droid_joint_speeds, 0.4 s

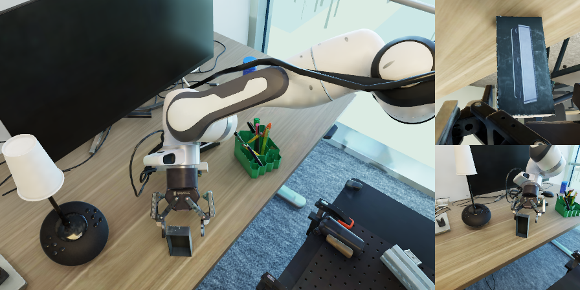R joints -32 69 50 -86 -7 106 -120, 545 212 87, -55 56 -62, -73 -68 3, 88. Camera 232 436 842, 44 -49 -75, -74 -67 0

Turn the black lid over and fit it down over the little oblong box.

[0.08, 0.32, 0.04, 0.43, 0.10, -0.37, -0.04, 0.00]
